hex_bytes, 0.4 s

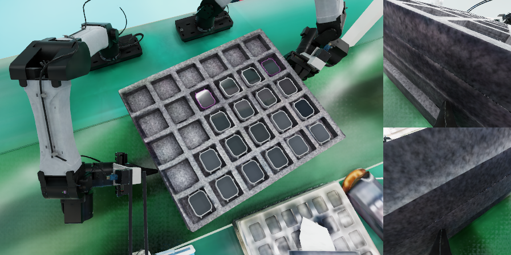R -72 627 136, 96 25 13, 4 30 -95, 0. L 308 613 383, -47 25 -85, -88 -26 40, 0. Camera 690, 4 92 38, 100 -4 0

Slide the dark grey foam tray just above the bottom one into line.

7B28148097F37C57D1FFF8007957AB8467F880EFFF
